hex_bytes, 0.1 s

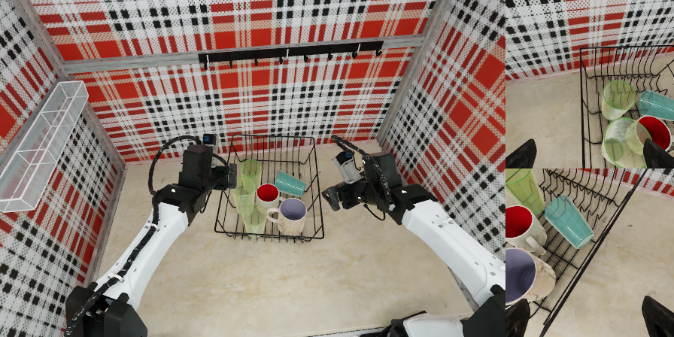R 235 642 473, -34 70 63, 88 0 47, 94. L -120 582 512, 14 52 84, 99 -3 -15, 94. Camera 856, -2 75 66, 100 3 0

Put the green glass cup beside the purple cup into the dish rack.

8008008008008008000007797597D480F7A87FA000
